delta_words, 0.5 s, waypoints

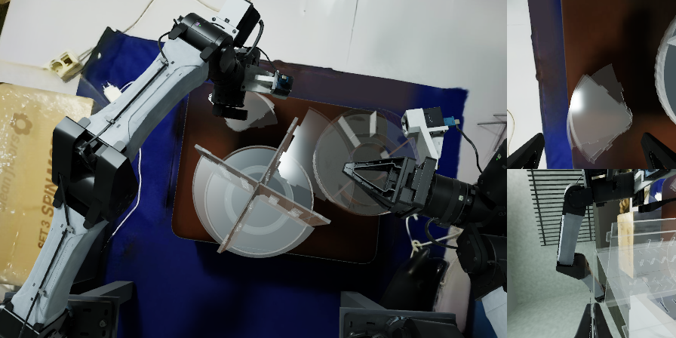R 134 499 82, -92 17 35, 15 98 -10, 3. L -13 742 281, 31 95 -1, -22 6 -97, 93. Camera 835, 0 99 16, 100 0 0

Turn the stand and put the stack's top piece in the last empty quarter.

R right 0 tipaway 0 close 3 L right 4 down 25 near 5 tipnear 1 ccw 1 tipleft 1 open 1
